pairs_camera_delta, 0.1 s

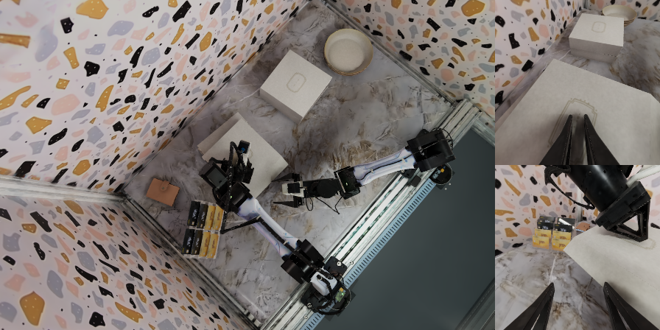R 98 92 1038, -95 11 28, -6 -98 16, 69. L -15 -31 1035, 25 -62 74, 95 32 -5, 16. Camera 1164, 0 -16 -99

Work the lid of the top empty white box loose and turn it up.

R: position x=-21 y=-1 z=+9 rotation rx=+0.5 ry=+1.1 rz=+3.0 grip=+1 | L: position x=-3 y=+3 z=+12 rotation rx=-1.9 ry=-0.1 rz=-1.0 grip=-1
